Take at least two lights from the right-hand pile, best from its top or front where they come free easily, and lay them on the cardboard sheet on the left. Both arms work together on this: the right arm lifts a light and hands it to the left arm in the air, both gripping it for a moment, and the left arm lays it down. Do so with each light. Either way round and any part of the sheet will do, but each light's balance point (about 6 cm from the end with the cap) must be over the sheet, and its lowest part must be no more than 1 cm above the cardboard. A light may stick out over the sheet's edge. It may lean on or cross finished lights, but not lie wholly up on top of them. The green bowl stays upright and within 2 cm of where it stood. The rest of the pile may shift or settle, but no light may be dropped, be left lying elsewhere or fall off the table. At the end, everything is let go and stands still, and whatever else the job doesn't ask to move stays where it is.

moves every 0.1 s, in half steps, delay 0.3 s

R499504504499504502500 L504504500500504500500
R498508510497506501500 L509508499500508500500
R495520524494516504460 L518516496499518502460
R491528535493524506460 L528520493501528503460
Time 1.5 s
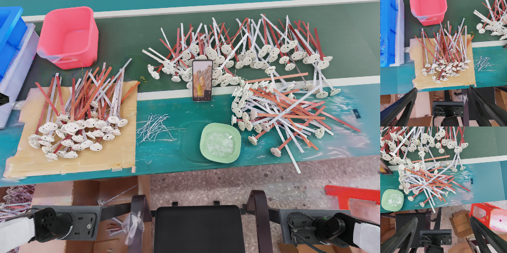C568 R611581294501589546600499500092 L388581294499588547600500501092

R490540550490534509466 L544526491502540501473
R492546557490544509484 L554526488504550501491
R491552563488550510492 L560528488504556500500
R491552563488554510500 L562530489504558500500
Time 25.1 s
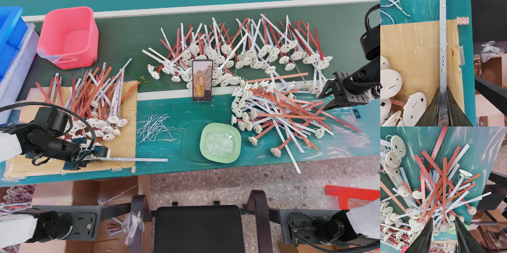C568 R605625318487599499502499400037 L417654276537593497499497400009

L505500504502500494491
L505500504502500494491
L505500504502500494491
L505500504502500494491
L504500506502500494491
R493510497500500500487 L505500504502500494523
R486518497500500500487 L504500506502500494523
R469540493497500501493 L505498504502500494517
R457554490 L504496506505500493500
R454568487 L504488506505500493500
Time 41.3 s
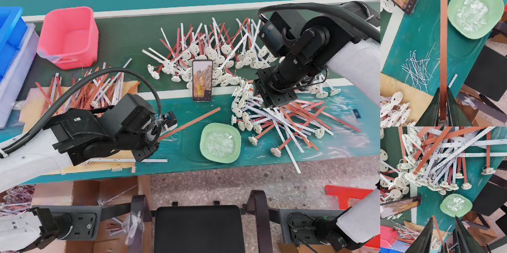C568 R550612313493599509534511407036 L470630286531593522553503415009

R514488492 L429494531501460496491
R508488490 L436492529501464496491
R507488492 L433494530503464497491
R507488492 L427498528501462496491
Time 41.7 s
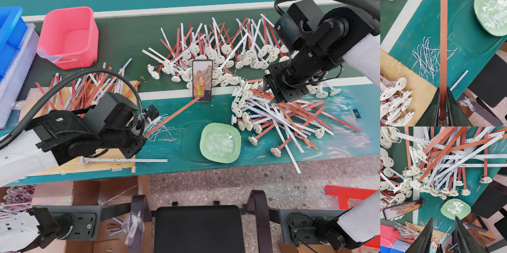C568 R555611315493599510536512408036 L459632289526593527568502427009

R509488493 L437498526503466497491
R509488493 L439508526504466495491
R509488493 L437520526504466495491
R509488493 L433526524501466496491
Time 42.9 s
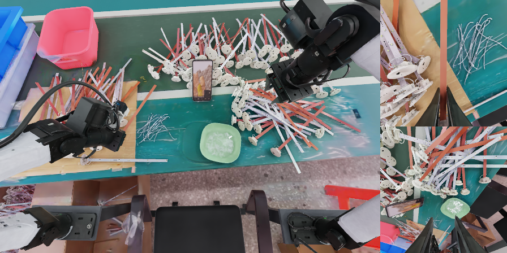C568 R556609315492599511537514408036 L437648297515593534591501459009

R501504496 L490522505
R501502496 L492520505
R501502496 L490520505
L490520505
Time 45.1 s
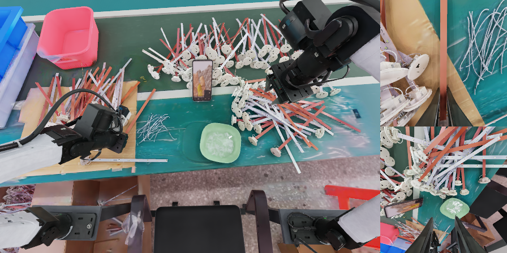C568 R556610314492599511537513408036 L436655297514593535592501461012

L499504497
L496504499
L497492497
L497482497
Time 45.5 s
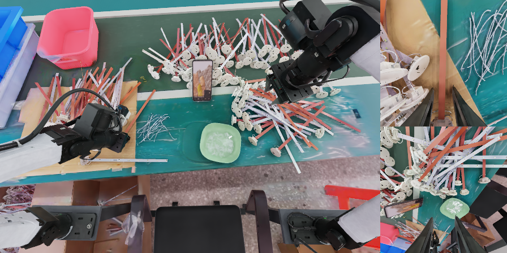C568 R556610314492599511537513408036 L436655298514592535592501461031

L497450497
L498420499
L503376510510500495500
L511342521516500491500
L511328521516500491500
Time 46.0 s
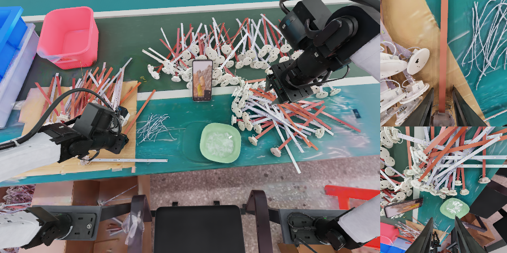C568 R556610314492599511537513408036 L434654294511595530592501462031

L511330517515500493500
L508356514514500492500
L507380511514500492500
L505422508511500493500
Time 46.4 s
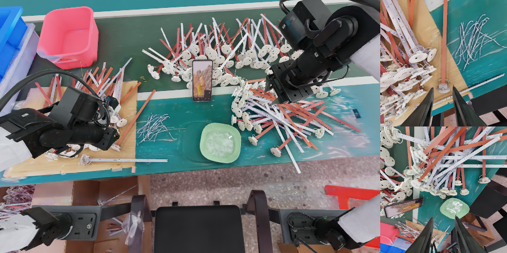C568 R556610314492599511537513408036 L433634294511595529592501462031

L506450507510502495500
L503464503508502495500
L504468501508500496500
L504468501508502496500
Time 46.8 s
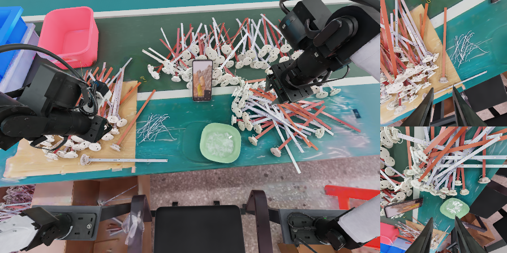C568 R556610314492599511537513408036 L434620295512594532592501462031

L503468503508500496500
L503466503508502495500
L504466501508502495500
L506468502508502495500
L504468501508502495500
L504468501508502496500
L504468501508502496500
L504468501508502495500
L504468501508502495500
L504468501506502496500
L504468501506502496500
L505468504508502495500
L507468505508502495500
L505468504508502495500
L505468504508502495500
L505468504508502495500
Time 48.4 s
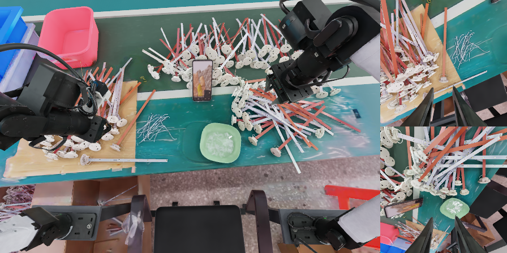C568 R556610314492599511537513408036 L434620295511594531593502462031

L505468504508502495500
L505468504508502495500
L505472504506502496500
L504482501
L503494499
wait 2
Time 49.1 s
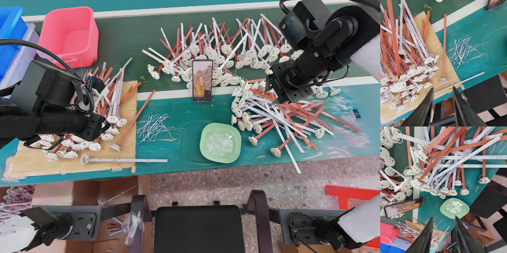C568 R556610314492599511537513408036 L434617296513593535593501462031

hold
hold
hold
hold
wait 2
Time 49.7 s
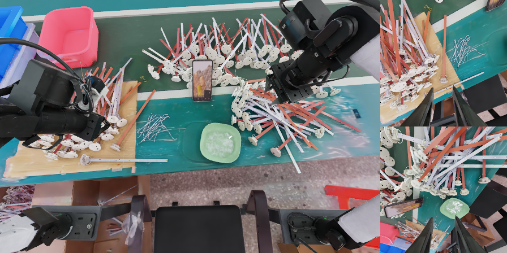C568 R556610314492599511537513408036 L434617295513593534593501462031

hold
hold
hold
hold
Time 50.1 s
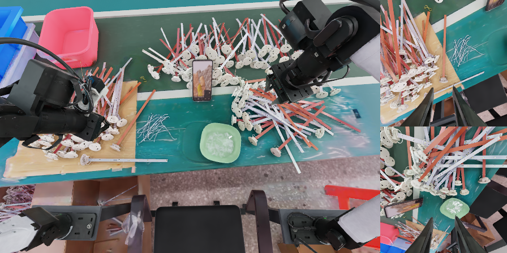C568 R556610314492599511537513408036 L434616295513593535592501462031

done
